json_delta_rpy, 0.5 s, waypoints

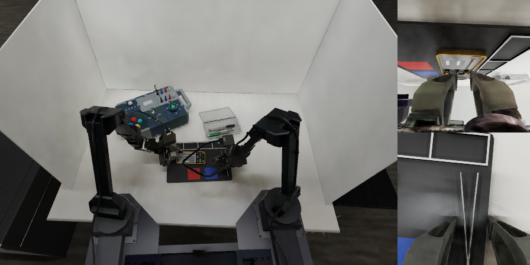R 259 -144 17, 45 1 -89, 6 -100 2, 35. L 298 70 36, 6 -77 -64, 100 7 1, 17. Camera -193 10 961, 55 -3 -84, -5 -100 0

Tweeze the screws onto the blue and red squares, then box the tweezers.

{"right": {"position": {"x": 1.8, "y": 1.9, "z": 2.4}, "rotation": {"roll": 0.4, "pitch": -0.3, "yaw": 0.1}, "grip": 0.10}, "left": {"position": {"x": -0.2, "y": -0.2, "z": 0.0}, "rotation": {"roll": 0.0, "pitch": 0.0, "yaw": -0.1}, "grip": 0.24}}
